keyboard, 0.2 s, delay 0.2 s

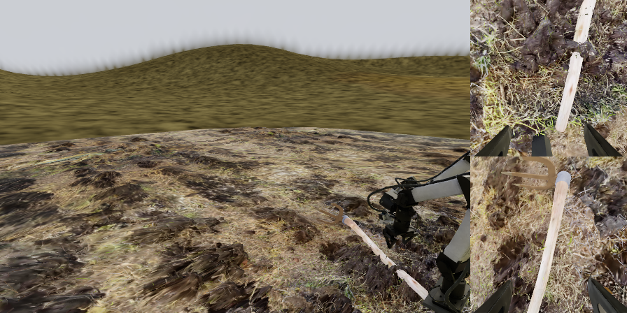R 914 622 1487, -46 70 55, 88 40 24, 74. L 706 612 1075, 9 97 24, 97 -14 21, 72. Camera 876, 0 20 98, 100 0 0

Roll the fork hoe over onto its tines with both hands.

R> a13 f21 w4 e2 j2 x1 L> d11 f21 w5 e2 l1 x1
